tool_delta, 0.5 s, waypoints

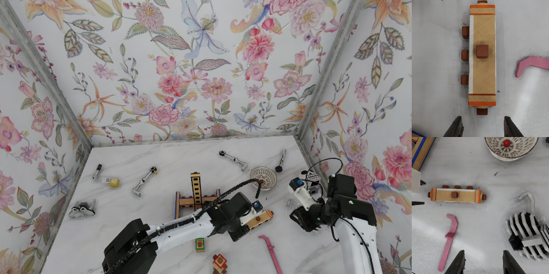R 287 698 313, -26 88 41, 88 4 47, 38. L 116 812 319, 45 86 22, 44 0 -90, 43. Camera 866, -2 72 70, 100 2 0

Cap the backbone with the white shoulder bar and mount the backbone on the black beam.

R504504497497502499499 L500500517500500500499
